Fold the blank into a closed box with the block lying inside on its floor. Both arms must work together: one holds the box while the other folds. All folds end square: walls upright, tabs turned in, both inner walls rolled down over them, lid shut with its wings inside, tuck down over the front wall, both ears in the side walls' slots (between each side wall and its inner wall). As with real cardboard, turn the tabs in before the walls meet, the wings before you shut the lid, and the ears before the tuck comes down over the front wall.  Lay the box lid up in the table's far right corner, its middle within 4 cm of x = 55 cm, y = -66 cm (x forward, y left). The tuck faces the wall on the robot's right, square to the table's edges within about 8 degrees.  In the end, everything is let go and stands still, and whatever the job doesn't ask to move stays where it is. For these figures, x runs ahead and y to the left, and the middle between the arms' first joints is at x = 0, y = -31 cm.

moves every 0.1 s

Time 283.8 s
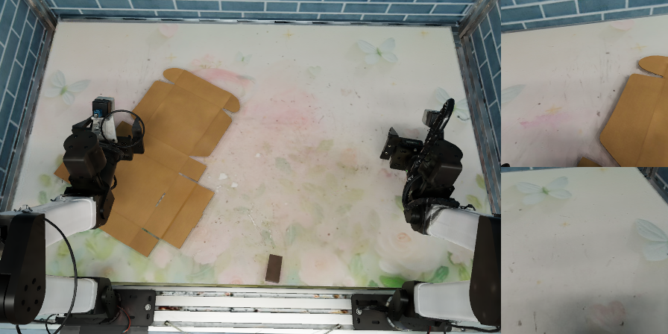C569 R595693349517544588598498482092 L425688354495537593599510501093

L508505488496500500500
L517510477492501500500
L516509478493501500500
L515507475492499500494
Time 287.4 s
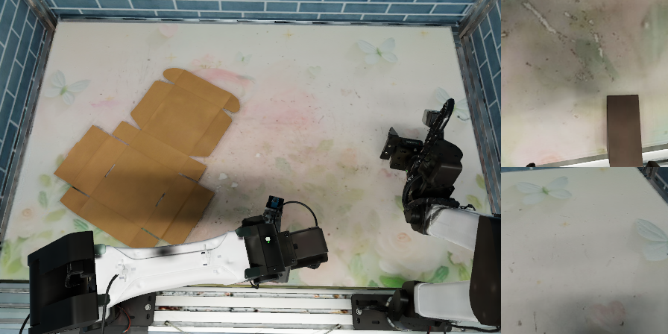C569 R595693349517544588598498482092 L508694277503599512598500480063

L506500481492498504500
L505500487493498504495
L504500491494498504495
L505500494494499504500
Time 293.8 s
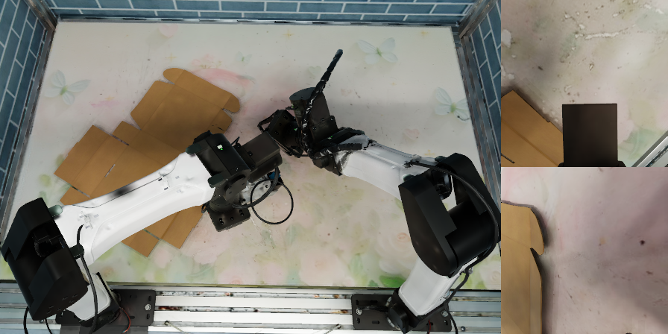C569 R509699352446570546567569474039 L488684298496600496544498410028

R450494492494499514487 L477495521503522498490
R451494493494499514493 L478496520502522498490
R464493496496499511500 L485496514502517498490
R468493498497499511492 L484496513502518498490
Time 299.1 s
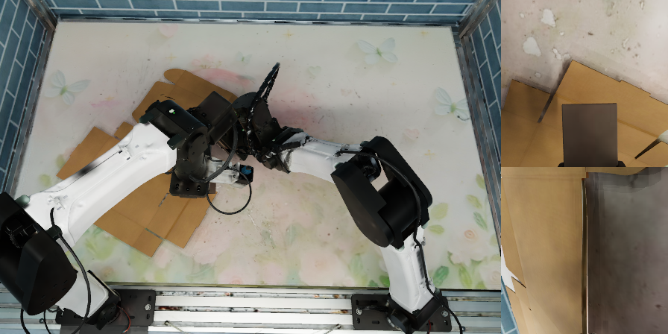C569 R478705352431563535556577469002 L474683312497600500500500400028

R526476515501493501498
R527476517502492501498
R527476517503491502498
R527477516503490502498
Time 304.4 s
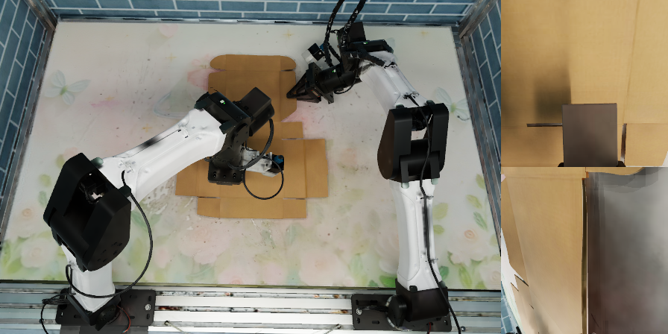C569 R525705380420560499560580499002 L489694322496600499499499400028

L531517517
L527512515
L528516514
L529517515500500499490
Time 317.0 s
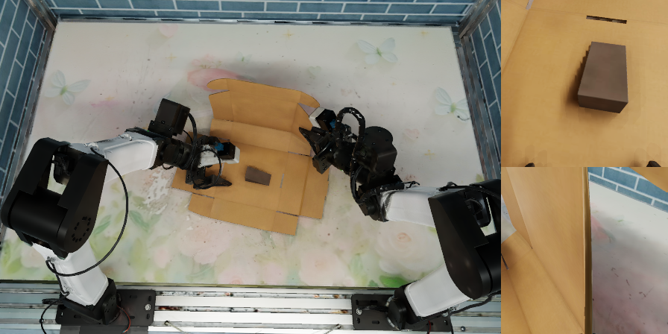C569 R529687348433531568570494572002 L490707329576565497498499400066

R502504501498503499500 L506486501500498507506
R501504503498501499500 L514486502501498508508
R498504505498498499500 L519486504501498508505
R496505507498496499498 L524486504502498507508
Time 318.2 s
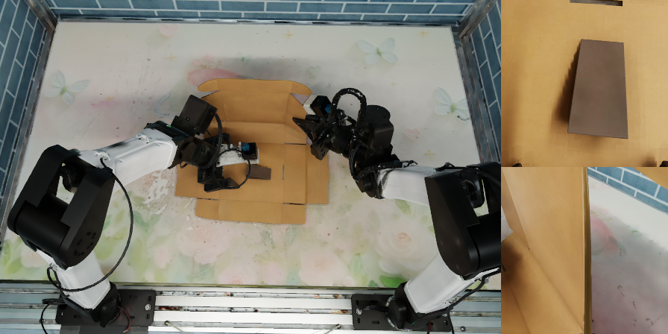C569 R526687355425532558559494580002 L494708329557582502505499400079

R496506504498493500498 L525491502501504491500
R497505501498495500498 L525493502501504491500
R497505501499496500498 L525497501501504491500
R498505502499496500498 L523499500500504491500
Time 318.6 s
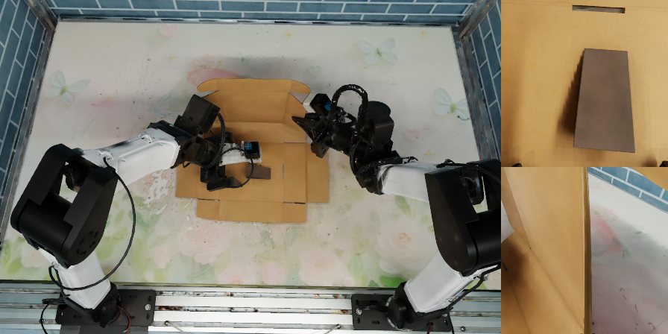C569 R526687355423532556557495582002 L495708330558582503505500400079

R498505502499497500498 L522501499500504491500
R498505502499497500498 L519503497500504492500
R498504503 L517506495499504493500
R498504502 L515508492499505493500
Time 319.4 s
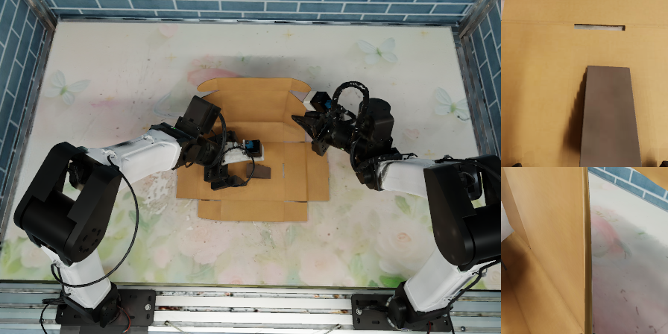C569 R526688356422532554556496583002 L498708331562578504505500400079

R499502499 L510509491499505497500
R499502499 L510509490498505497500
R499502499 L510509490498505497500
R499502499 L510509490498505497500
R499502499 L510509491498505497500
R499502499 L510509491498505497500
R500502499 L509509490498505497500
R500502499 L509509490498505497500
R500502499 L509509490498505498500
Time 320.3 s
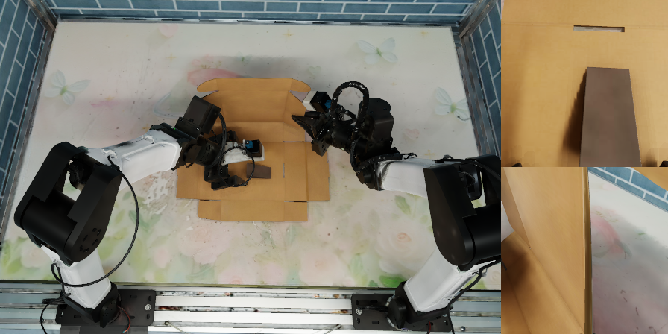C569 R525688356422532554555495583002 L498708331562578503505500400079

L509509490498505498500
R500502499 L504501490498505498500
R500502499 L499494491498505497500
L495483493499505497500
L490473494499505497500
L489467495499505497496
R503501502 L490462500500504494500
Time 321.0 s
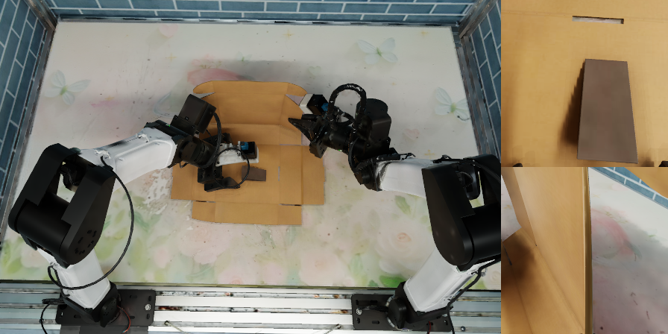C569 R523688355420532550552495585002 L493708329558581500504496400077

R506500505499504500498 L499461505502504487490
R507499506499505500498 L507461508505505480492
R507499506499504500498 L510464508507506478489
R507499506499504500498 L512467506508506478493
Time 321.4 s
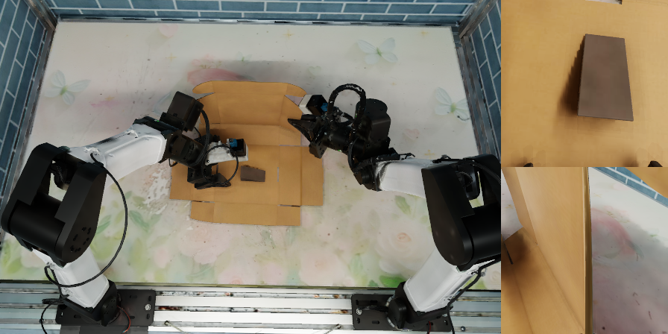C569 R523688354420532550551495586002 L489707329560580497506492400064

R506499506500504500498 L512469505509506480500
R504499505500503500498 L512470504509506481500
R504499504 L511472504508506482500
R504499504 L509474503508505483500
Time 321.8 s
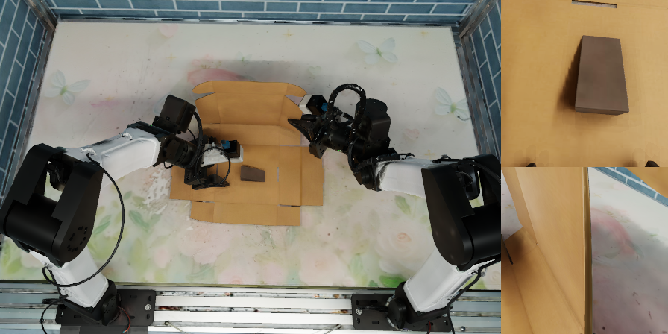C569 R523688354420532550552495586002 L488707328566575498504494400063

R504499504 L508475503507505484500
R503499504 L508475503507505486500
R503499504 L509475504506504488500
R503499503 L510475504506504489500
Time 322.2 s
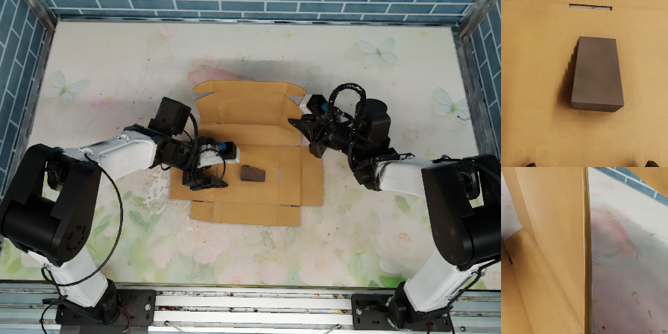C569 R523688355420532550552496585002 L487707328569573498503495400063

R503499503 L510475504505504489500
R503499503 L510475504505504489500
R503499503 L510475504505503489500
R502499502 L510476504505503490500
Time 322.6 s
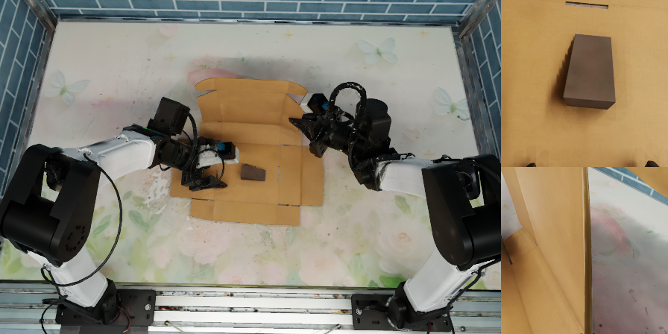C569 R524688355421533552554497584002 L487707328569573497503494400063

R500498501 L511477504505503490500
R497498498 L511478506505503491500
R496498497 L509483506505503492500
R496498497 L507488506504502495500
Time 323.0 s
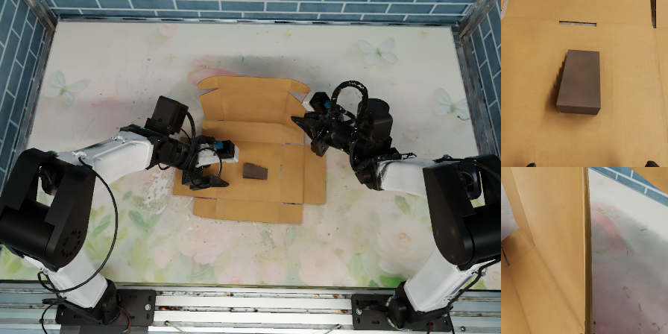C569 R525689356422533553556497583002 L489703327573568497500496400063

R496498497 L505492506503501497500
R496498497 L503494505503501498500
R496498497 L502496505
R497498498 L501498503
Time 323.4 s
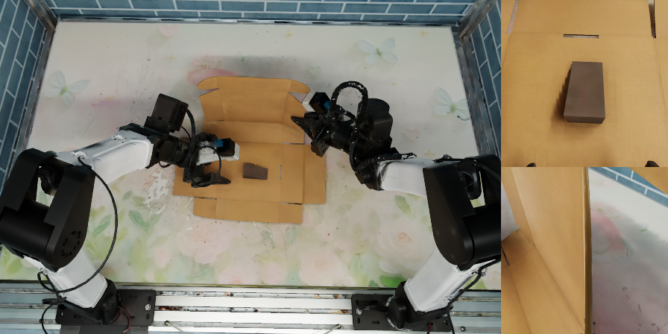C569 R525688356422533553555496583002 L490701328575566498499498400063

R498499498
R499499499
hold
hold
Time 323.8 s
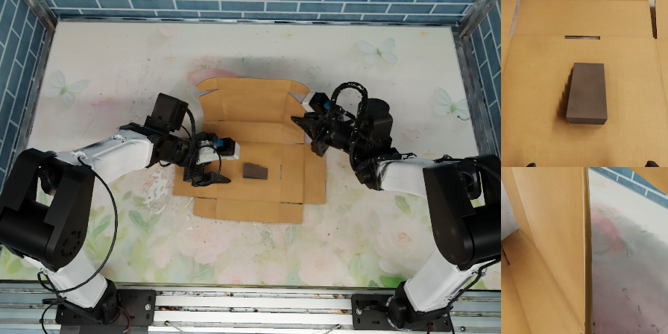C569 R525688356422533553555495584002 L490701329575566498499499400063

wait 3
L498508500500501501500
L496516501499503501500
L496520502499504501500
L496524501498504501500
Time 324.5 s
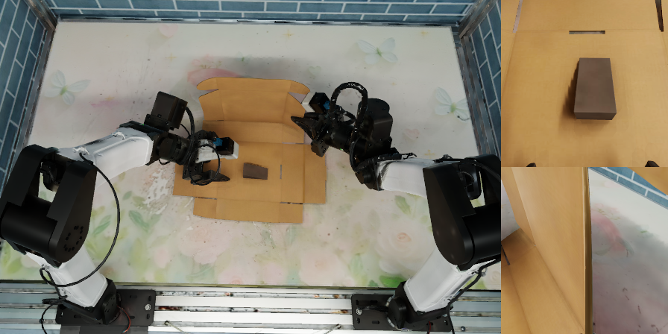C569 R525688356422533553555495584002 L489703330575566498497501400063

L498524498497503501500
L500522497497502500500
L501520498
L501520498
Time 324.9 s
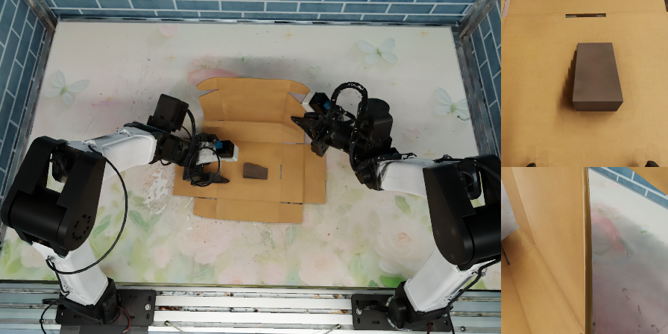C569 R525688356422533553555495584002 L489707331575567497495500400063

L500518496
L499515494
R499503500494500500498 L498516493497500501500
R500506501489500500498 L498516492496500501500
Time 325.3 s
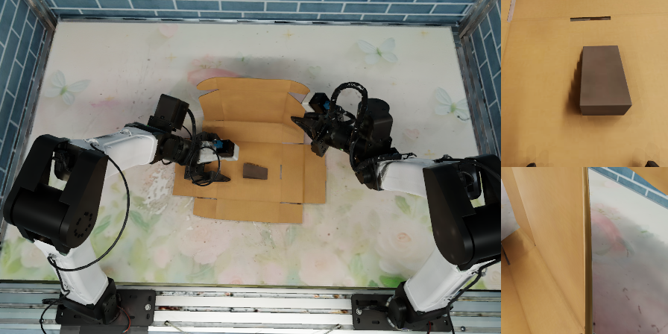C569 R525688356422533553554496584002 L490707332576565498495503400063

R501509503482500501498 L497516490496500502500
R501511504475500501498 L497517489495500502500
R502512505470500501498 L497517489495500502500
R502512504466501500498 L497516489494500502500
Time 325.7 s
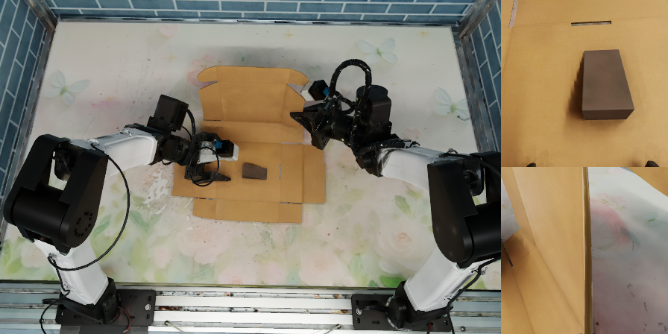C569 R525688359421540546554510584002 L490707332577564498495503400063

R502512503465501500498 L496516490494500503500
R502512501464501500498 L496516490495499504500
R503512501464501500498 L496516490495499505500
R503512500463500500498 L495515491495499506500
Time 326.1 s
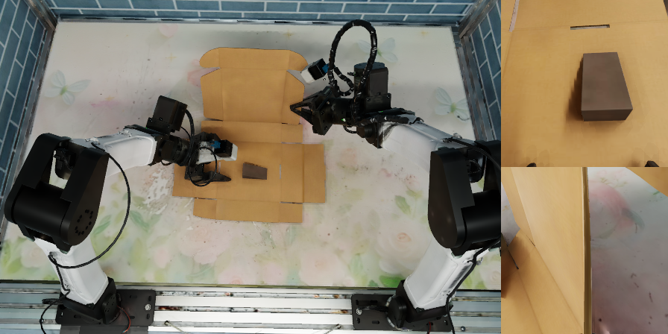C569 R525689363420550534554533578002 L490707332579562498495503400062

R503511499463500500498 L494515492495499506500
R503511497463500500498 L494515492495499506500
R503510496463501500498 L494514492495499506500
R503510494463501500498 L495514492496499506500
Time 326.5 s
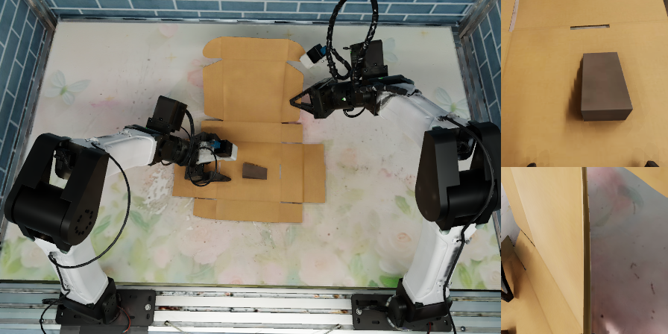C569 R525690367420556520553552567002 L490707332579562498495503400062

R503509494463500500498 L495514492495499506500
R503508494463500501498 L494514492495499506500
R502499495478499502498 L494514492496499506500
R501489496493498503498 L494514492496499506500
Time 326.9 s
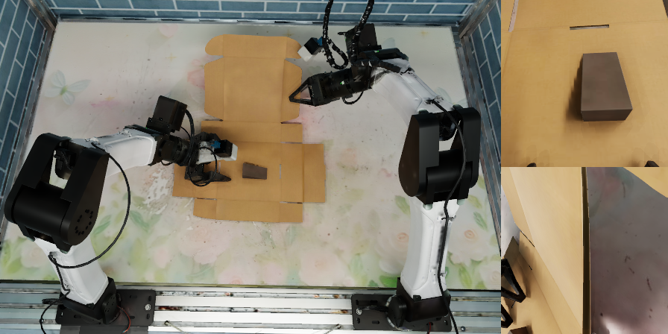C569 R525693371420559505553568551002 L490707332579562498495503400062

R501480491507497504498 L494514492496499506500
R500474490515496505498 L494514492496499506500
R499469485522495505498 L494514492496499506500
R498465483526494505498 L494514493496499506500
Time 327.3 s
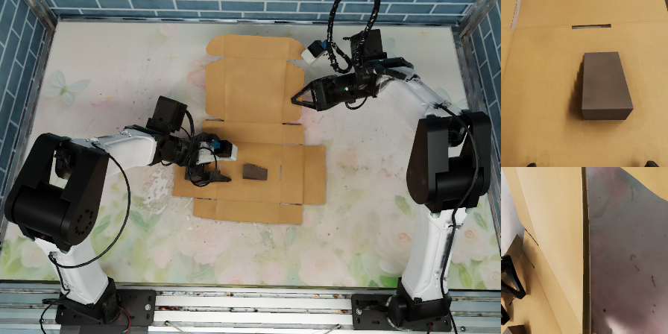C569 R526692369418557509551564557002 L490707332579561497495503400062

R498466481529493505498 L494514494496499506500
R497468480530492504498 L494514494496499506500
R496470479530491504498 L494514494496499507500
R495473477530491504498 L494514494497499507500
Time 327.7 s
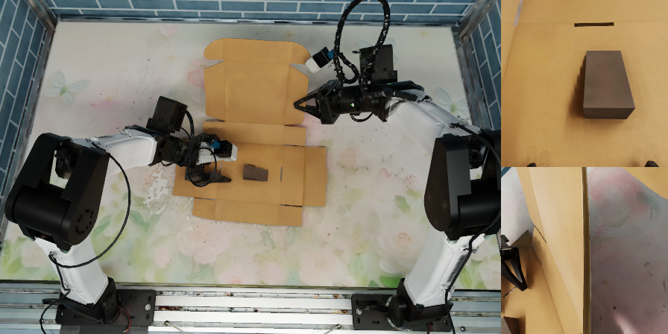C569 R527686362416550521546546576002 L490707331579561497494502400062

R495476475531491503498 L493514495497499507500
R495479473531491503498 L493514495497499507500
R493481475530490502498 L493514495497499507500
R491483477528490501498 L493514495497499507500
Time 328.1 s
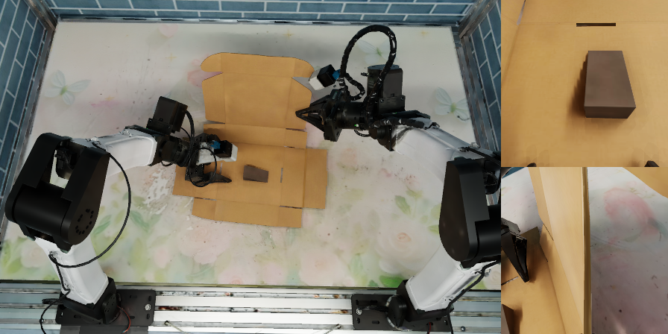C569 R527683356414543528542526587002 L490707331579561496494502400062

R491485483521492501498 L493514496497498507500
R492489485516494501498 L493514495497498507500
R493492486512494501498 L493514495497499507500
R493493486510495501498 L493514496497499507500
